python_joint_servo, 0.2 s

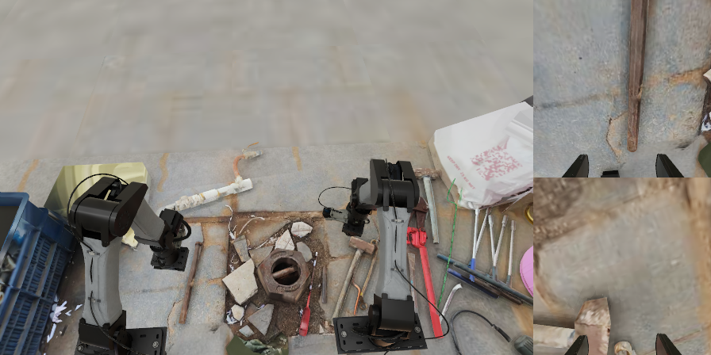R joints -8 157 80 -9 0 -77, 388 -365 80, 7 -1 -100, 93 -35 7, 49. L joints -15 131 43 -3 0 -6, 252 245 158, -1 0 -100, -14 -99 0, 49. Camera -112 -46 1201, 55 -2 -83, -5 -100 -1
right.servo_j([-0.144, 2.744, 1.396, -0.155, 0.000, -1.351])
right.gripper.move(0.049)
left.servo_j([-0.258, 2.295, 0.758, -0.046, 0.001, -0.112])
left.gripper.move(0.049)

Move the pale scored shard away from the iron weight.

right.servo_j([0.054, 2.769, 1.436, -0.135, 0.025, -1.296])
left.gripper.move(0.050)
